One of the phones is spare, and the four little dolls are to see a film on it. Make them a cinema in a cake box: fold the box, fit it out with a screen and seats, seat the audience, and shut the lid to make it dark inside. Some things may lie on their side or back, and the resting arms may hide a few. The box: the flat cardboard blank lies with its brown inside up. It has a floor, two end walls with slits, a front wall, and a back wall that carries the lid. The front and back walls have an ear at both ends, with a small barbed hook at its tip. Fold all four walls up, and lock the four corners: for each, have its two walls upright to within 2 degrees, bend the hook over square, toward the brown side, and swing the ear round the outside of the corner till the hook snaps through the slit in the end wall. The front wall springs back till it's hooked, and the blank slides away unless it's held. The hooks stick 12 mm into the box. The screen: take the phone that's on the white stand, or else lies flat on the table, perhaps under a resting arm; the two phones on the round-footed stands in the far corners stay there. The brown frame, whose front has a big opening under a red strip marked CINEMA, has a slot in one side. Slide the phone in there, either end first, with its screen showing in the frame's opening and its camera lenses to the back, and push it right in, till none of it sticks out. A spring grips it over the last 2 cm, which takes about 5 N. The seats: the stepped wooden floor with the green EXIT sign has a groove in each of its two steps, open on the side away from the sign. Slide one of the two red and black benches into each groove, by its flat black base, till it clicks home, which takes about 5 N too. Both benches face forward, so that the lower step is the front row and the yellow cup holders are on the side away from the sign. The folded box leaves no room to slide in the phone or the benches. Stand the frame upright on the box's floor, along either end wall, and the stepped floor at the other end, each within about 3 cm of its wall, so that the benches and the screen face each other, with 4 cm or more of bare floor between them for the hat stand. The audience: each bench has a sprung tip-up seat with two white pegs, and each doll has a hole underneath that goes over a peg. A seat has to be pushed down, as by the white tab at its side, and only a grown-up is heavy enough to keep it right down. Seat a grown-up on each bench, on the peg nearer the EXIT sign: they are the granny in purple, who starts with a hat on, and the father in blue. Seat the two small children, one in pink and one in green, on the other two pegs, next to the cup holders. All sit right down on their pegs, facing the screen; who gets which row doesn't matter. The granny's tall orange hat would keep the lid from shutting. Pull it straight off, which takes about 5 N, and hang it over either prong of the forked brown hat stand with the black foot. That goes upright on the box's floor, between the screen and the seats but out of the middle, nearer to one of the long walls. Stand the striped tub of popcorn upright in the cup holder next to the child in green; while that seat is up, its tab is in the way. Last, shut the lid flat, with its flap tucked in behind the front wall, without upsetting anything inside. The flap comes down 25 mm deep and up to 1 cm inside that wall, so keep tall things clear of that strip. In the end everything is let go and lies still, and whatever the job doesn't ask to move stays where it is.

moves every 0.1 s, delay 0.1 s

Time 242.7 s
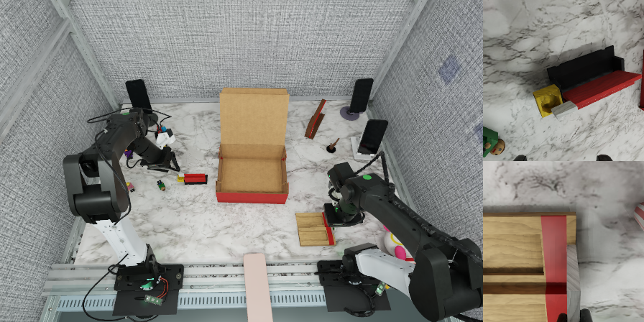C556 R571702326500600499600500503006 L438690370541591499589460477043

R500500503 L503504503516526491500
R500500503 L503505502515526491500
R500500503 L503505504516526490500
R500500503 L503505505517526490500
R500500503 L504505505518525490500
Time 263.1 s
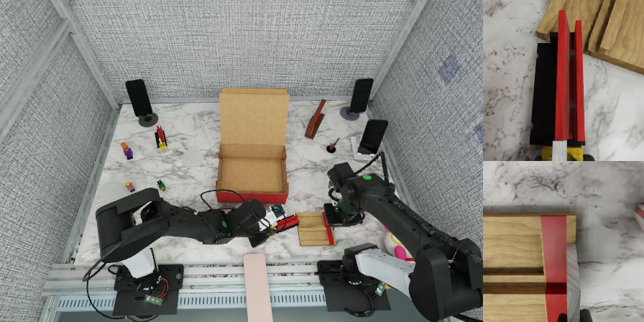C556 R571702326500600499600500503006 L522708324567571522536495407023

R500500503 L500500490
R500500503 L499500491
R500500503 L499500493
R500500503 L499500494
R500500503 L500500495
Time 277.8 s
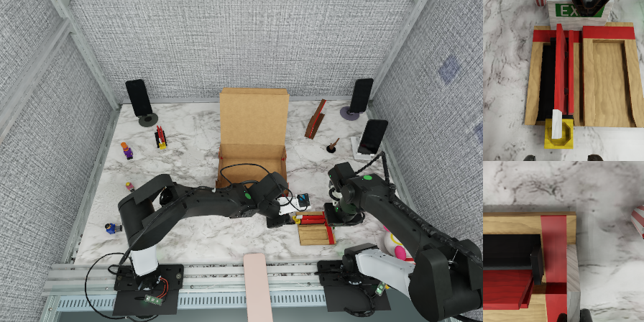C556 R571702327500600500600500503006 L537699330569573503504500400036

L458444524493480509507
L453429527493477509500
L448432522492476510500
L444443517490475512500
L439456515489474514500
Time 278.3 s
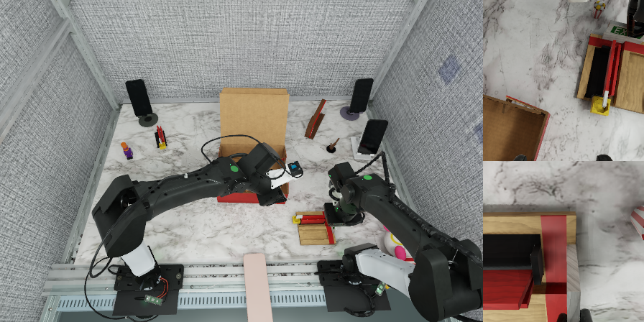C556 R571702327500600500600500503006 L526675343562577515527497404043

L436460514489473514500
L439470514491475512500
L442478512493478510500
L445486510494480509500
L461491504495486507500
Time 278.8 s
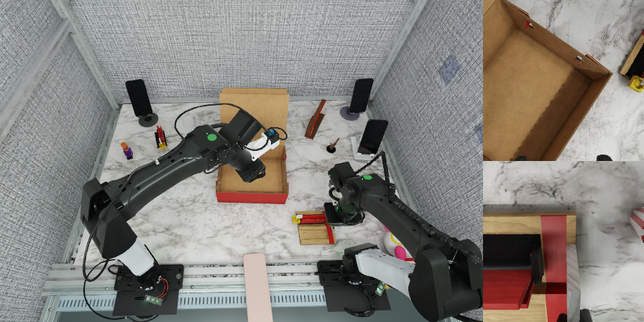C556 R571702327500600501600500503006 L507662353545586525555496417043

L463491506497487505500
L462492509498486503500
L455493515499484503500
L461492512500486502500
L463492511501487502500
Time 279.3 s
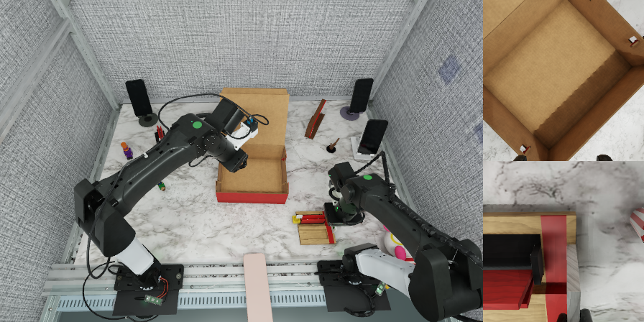C556 R571702327500600501600500503006 L494661361534589530570497428043

L462493511501486502500
L457494514501484503500
L463495510501486502500
L463495510501487502500
L463495511501486502500
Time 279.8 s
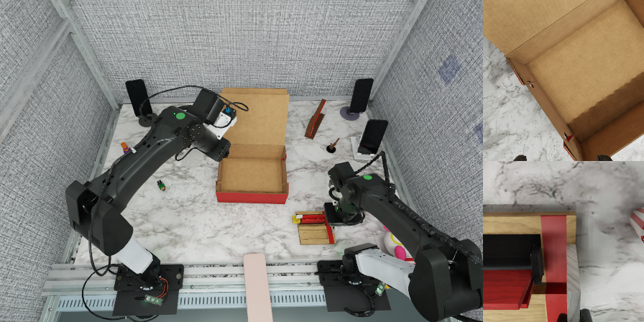C556 R571702327500600501600500503006 L481660369526590536581501441043

L457495514502484502500
L465495510502487502500
L465495511502487501500
L465496513503486501500
L460496517504484501500
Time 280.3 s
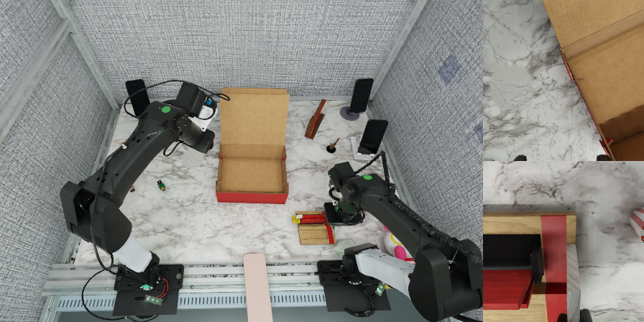C556 R571702327500600501600500503006 L466660377516590541590504457043

L467496515504486501500
L468500516505486500500
L468506518505486500500
L463511521506484500500
L471511516504487501500
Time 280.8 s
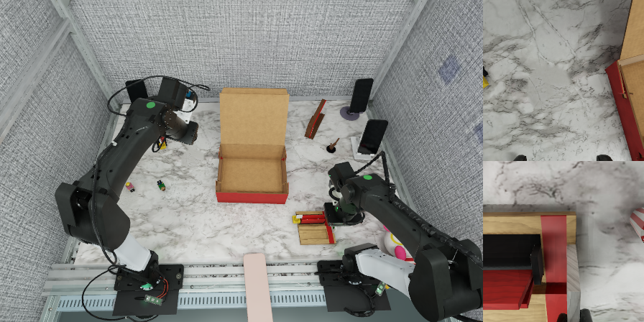C556 R571702327500600501600500503006 L453661385508587548596506474043

L475517515505487500500
L476524516506486500500
L470532518506484500500
L475523516506486500500
L477521519508486499500
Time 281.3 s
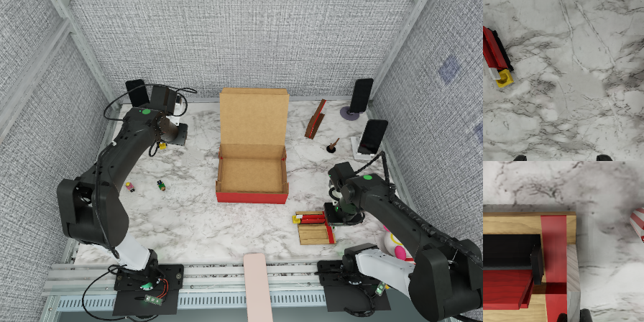C556 R571702327500600501600500503006 L442670390499586551599508490043

L477525519509486499500
L473532519509484499500
L476528516508486499500
L477526518509486499500
L476524520511485499500
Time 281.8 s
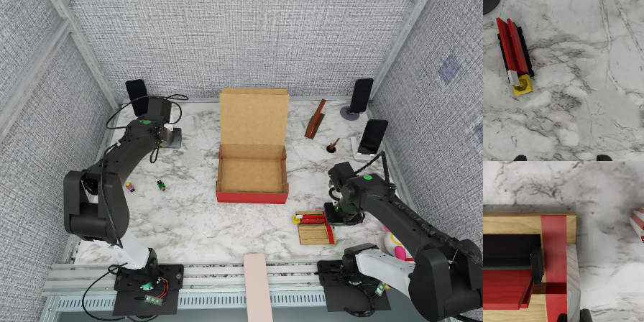C556 R571702327500600501600500503006 L435680395492583556600507504043

L472528520512484499500
L475525516510486499500
L478521515510488499500
L482515515511489499500
L483513513510490499500
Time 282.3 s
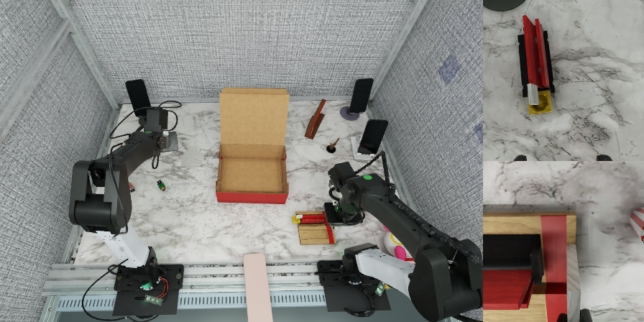C556 R571702327500600501600500503006 L428691401485578561598505518043

L485513510508491499500
L486511508507492499500
L488509506506493499500
L490509504505494499500
L491509502504494500500
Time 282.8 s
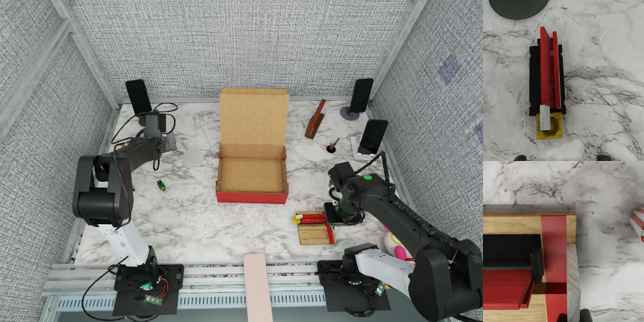C556 R571702327500600501600500503006 L424695405481574565597502526043

L491510501503494500500
L490511501503494500500
L491509500503495500500
L493507498502496500500
L495505498502496500500
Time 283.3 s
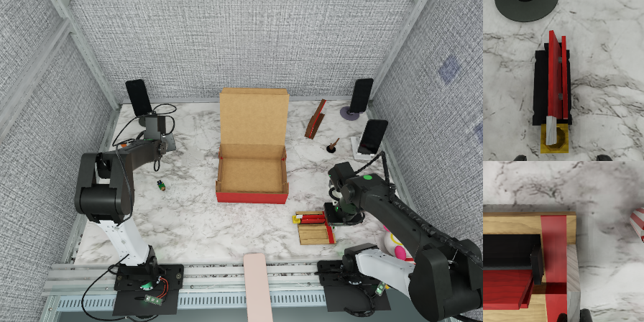C556 R571702327500600501600500503006 L422698406479572566596501529043

L496504498501497500500
L496505497501497500500
L496505497
L497505497
L497502498
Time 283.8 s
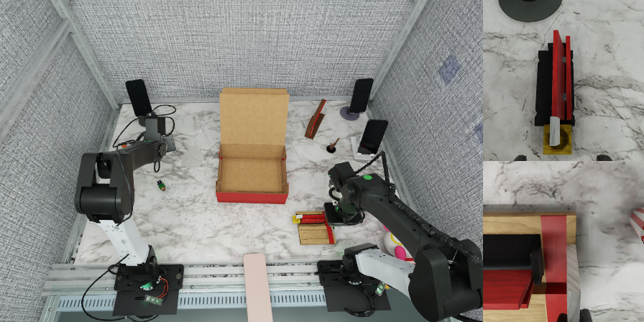C556 R571702327500600501600500503006 L421699406478572566595501531043

hold
hold
hold
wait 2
L500507502
L498513505
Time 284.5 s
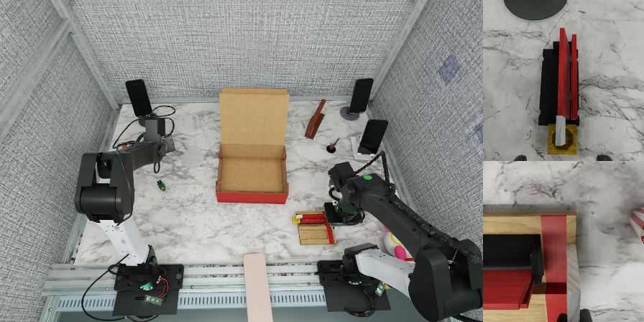C556 R571702327500600501600500503006 L420699406477571566595501532043

L498517506
L498515505
L499510505
L499506506
L500507506
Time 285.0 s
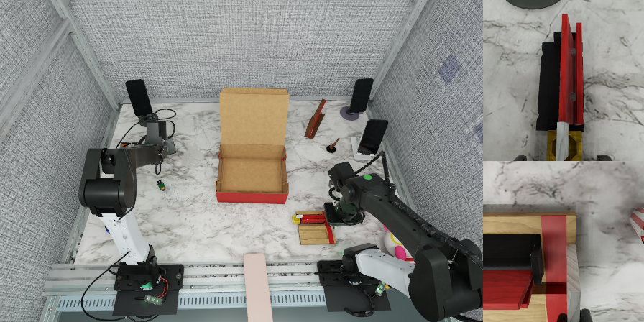C556 R571702327500600501600500503006 L420704407476572566594501533043

L499508506
L500508505
L500506505
L501504505
L501502505
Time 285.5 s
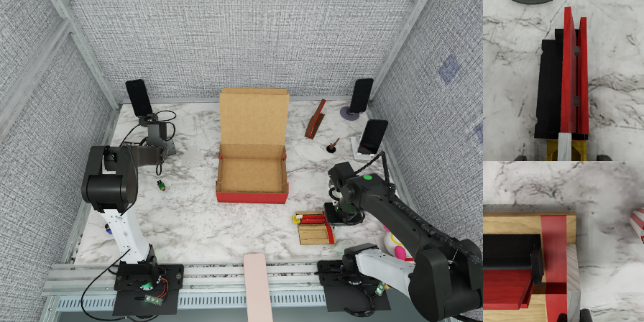C556 R571702327500600501600500503006 L419708408476571566594501534043

L501501504
L501500503
L502499503
L502499503500502500490
L502500503500502500490
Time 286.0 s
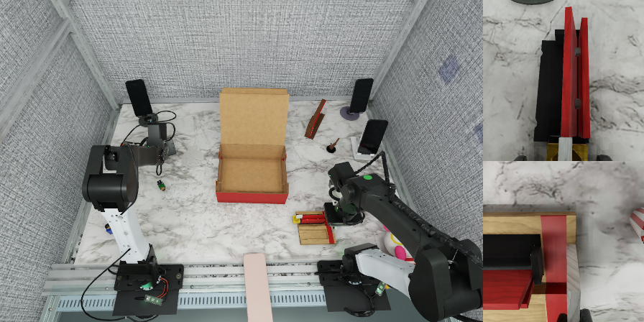C556 R571702327500600501600500503006 L419708409476571566594501534041

L502500503500502500494
L502499503
L501497503
L501496503
L500496503501500500491
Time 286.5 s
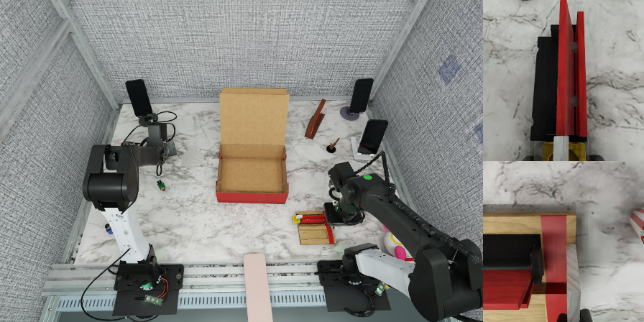C556 R571702327500600501600500503006 L419709409477572566595501532034

L500496502501500500491
L500497502501500500495
hold
hold
hold
L500499500500500500474
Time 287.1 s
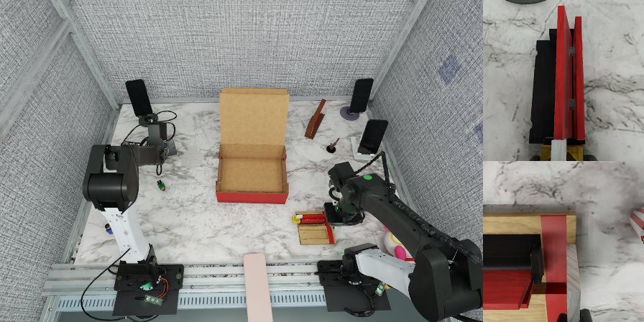C556 R571702327500600501600500503006 L419708409477572566595501532026

L500499500500500500474
L500499500500500500478
L500499501500500500478
L500499500501500500478
hold
hold
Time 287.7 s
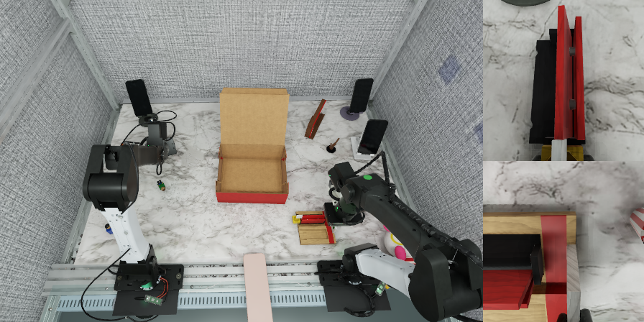C556 R571702327500600501600500503006 L419708410477571566595501532022

hold
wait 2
R500493500
R500486500 L500501498
R499479500 L500502498
R500477499 L500502498
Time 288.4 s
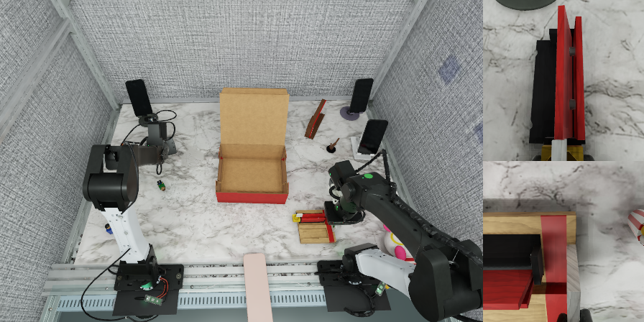C556 R571699328500600502600500503006 L419708410477571567595500532022

R501484500499507500495 L500502498
R501492501498514500495 L500501498
R501503500498513500495
R501510499498510500495
R501511499499506500495
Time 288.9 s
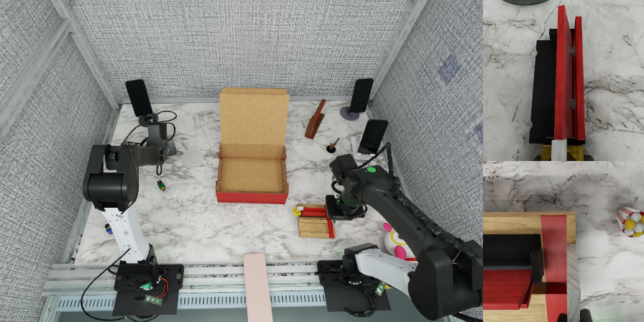C556 R571695329500600501600500495006 L419708409477571567595501532022

R501514498499504500495
R501515497
R501515498
R501513498
R501513498
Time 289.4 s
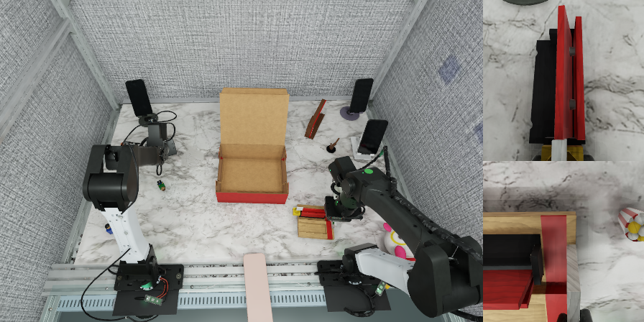C556 R571698329500600501600500492006 L419708409477571567595501532023

R501513498
R501511497
R501508497
R501506497
R501506497
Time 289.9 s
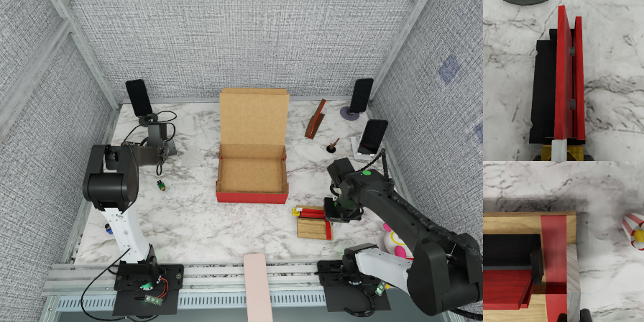C556 R570701330500600501600500492006 L419708409477571567595501532023

R501506496
R501506496
R501505496
R501502498
hold
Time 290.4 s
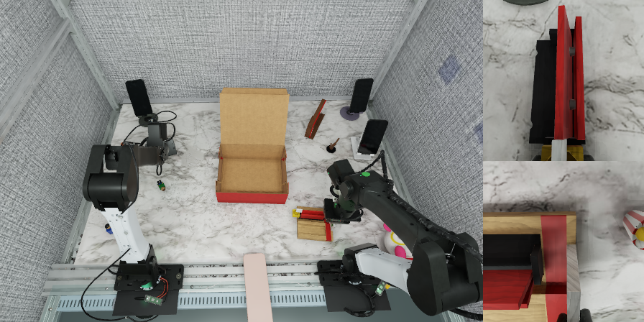C556 R571702329500600500600500491006 L419708409477571567595501532023

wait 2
L500485500
L500471500
L500448500
L500429502
L500422503
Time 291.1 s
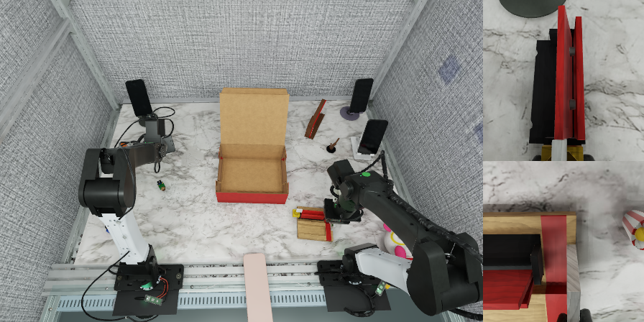C556 R571702329500600500600500490006 L419699409477571567595500532023

L500427498
L500450493494500499490
L500470490492500499490
L503481489491501500490
L505482489492502500490
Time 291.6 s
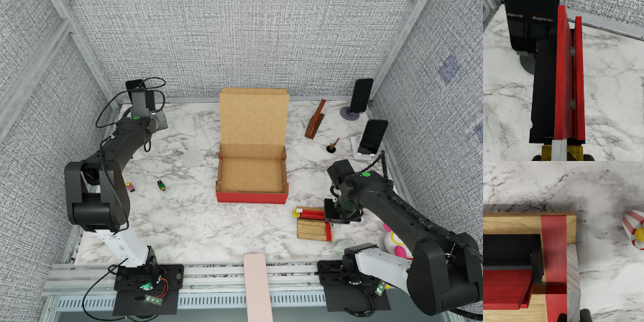C556 R571702329500600500600500490006 L419672411477569569595499532023

L512481487493504500490
L519481485493507500490
L529487478492511501490
L537492473490515501490
L533496477492513501490
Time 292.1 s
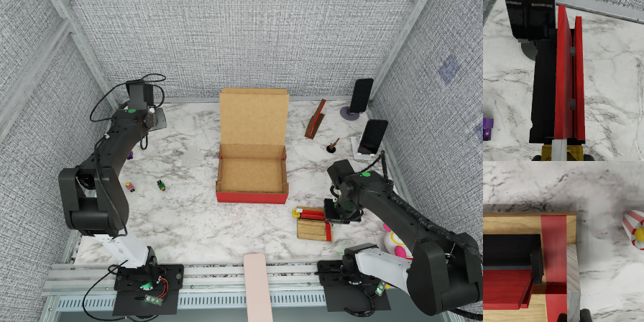C556 R571702329500600500600500490006 L424667404482574565597502525023

L533501475491513500490
L534506472489514501490
L537510469488516501490
L540510466488518501490
L540510465488518500490
